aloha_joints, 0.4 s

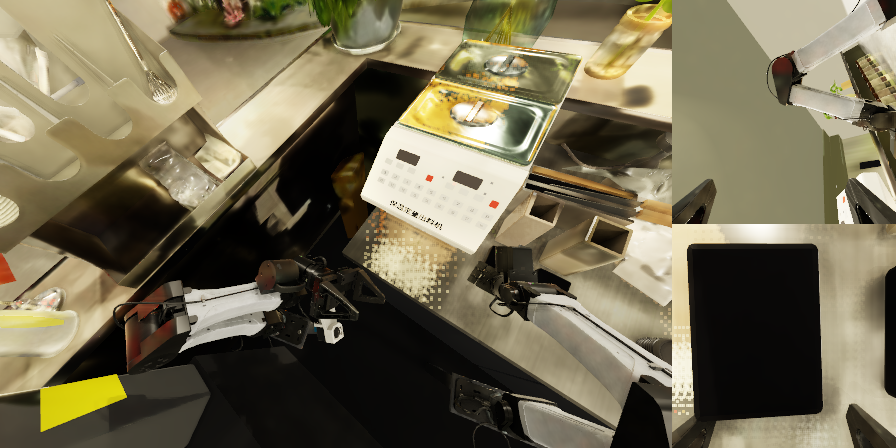R joints 11 91 40 -19 15 27, 308 -291 18, 37 -18 -91, -33 -94 5, 94. L joints -41 69 17 85 56 95, 106 33 312, -20 -93 31, 50 -36 -78, 94. Camera 62 4 734, 39 28 -88, 31 -94 -16
[-0.715, 1.197, 0.291, 1.492, 0.984, 1.665, 0.99, 0.196, 1.586, 0.698, -0.338, 0.258, 0.476, 0.99]

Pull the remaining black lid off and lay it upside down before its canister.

[-0.715, 1.197, 0.291, 1.492, 0.984, 1.665, 1.00, 0.277, 1.321, 0.799, -0.627, 0.298, 0.543, 1.00]
